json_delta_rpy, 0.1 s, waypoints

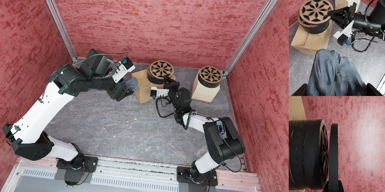R 426 -106 236, 91 42 4, -4 -1 100, 9. L 243 70 371, 46 -55 -70, -76 -65 1, 74. Camera -159 -31 904, 56 3 -83, 10 -99 3

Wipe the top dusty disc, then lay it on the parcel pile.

{"right": {"position": {"x": -0.9, "y": 1.4, "z": -9.9}, "rotation": {"roll": -0.8, "pitch": 1.9, "yaw": 0.6}, "grip": 0.00}, "left": {"position": {"x": 0.9, "y": -0.5, "z": -0.3}, "rotation": {"roll": 0.2, "pitch": -0.4, "yaw": 0.4}, "grip": 0.34}}
